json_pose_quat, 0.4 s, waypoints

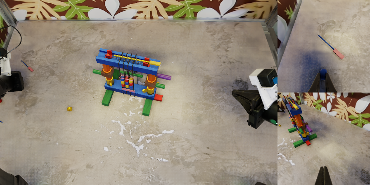R 277 -265 185, 69 60 -41, 66 -75 0, 0. L 433 463 27, 70 9 -71, 10 -99 -3, 10. Camera -6 -5 720, 48 1 -88, 1 -100 -1
{"right": {"position": [0.277, -0.265, 0.185], "rotation": [0.192, -0.786, -0.295, -0.508], "gripper": 0.000}, "left": {"position": [0.433, 0.463, 0.027], "rotation": [0.033, -0.923, -0.042, -0.381], "gripper": 0.010}}

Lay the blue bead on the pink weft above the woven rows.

{"left": {"position": [0.391, 0.326, 0.134], "rotation": [-0.003, -0.872, -0.002, -0.490], "gripper": 0.000}}
